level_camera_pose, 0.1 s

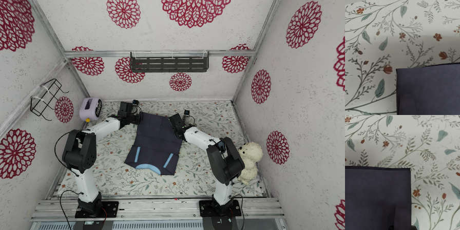R 80 763 553, 20 70 69, 96 -1 -27, 12. L -230 765 639, 21 70 68, 96 -1 -28, 11. Camera 875, 0 76 65, 100 0 0
R520691388520570569596499473012 L443691410521570568596499472011

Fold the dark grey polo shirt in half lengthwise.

R520691388520570569596499473000 L442691410520570569596500472000
